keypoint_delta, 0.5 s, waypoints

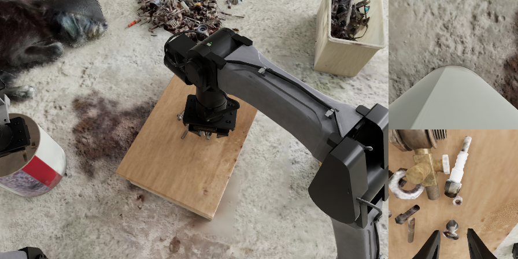R 29 588 297, 1 100 -1, 99 -1 -16, 36. L -424 643 295, -10 95 28, 94 0 34, 15. Camera 723, -1 89 46, 100 1 0

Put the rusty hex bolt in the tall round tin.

R500503501495500500504501498 L500508502496502492505501496
